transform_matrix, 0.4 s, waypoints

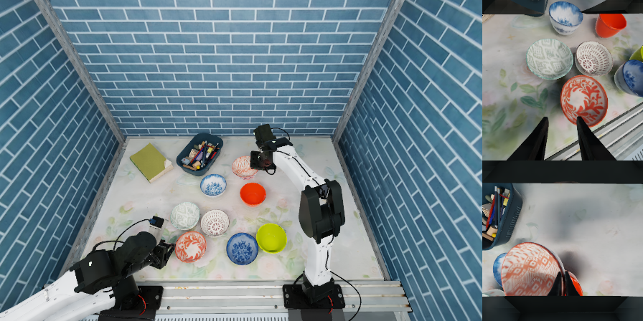R 454 -137 145, 42 16 -89, 1 -98 -18, 7. L 138 185 111, 57 -35 -75, -34 -92 17, 41. Camera -127 -58 883, 64 -1 -77, -1 -100 0
right matrix: 0.907 0.007 0.420 0.454 -0.068 -0.984 0.162 -0.137 0.415 -0.176 -0.893 0.145; gripper: 0.007
left matrix: 0.750 -0.342 0.566 0.138 -0.157 -0.924 -0.350 0.185 0.642 0.174 -0.747 0.111; gripper: 0.041

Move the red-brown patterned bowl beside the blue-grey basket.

right matrix: 0.893 -0.006 0.450 0.496 -0.095 -0.980 0.176 -0.108 0.440 -0.200 -0.876 0.150; gripper: 0.000
left matrix: 0.750 -0.341 0.567 0.139 -0.156 -0.924 -0.349 0.186 0.643 0.173 -0.746 0.111; gripper: 0.040
